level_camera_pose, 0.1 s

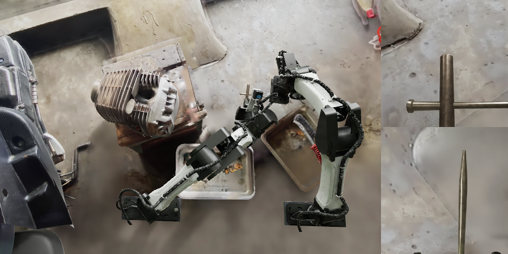R 321 1055 375, -7 99 8, -14 7 -99, 49. L 215 1068 354, 2 52 85, 98 14 -11, 11. Camera 880, -2 97 22, 100 2 0
R580764344493599508486507401049 L554767338502552585598514489011

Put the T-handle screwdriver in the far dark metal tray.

R579768343493599508487507401048 L553768338502553585598515489000
